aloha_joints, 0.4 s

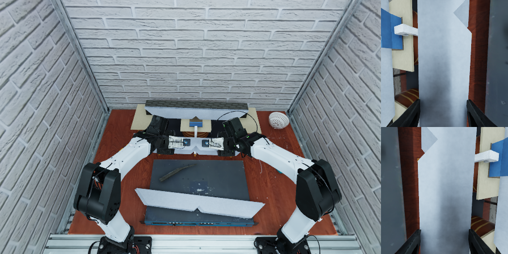R joints 30 99 74 -29 0 -65, 391 -78 136, 51 29 -81, 85 -1 53, 59. L joints -19 96 69 -28 9 75, 398 139 136, 50 -34 -80, -85 2 -53, 59. Camera -118 64 890, 63 -1 -78, 0 -100 1
[-0.330, 1.667, 1.205, -0.486, 0.156, 1.313, 0.64, 0.529, 1.735, 1.290, -0.499, 0.000, -1.127, 0.64]

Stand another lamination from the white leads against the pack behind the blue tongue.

[-0.353, 1.520, 0.955, 0.034, 0.040, 1.407, 0.46, 0.575, 1.592, 1.049, -0.007, 0.191, -1.269, 0.45]
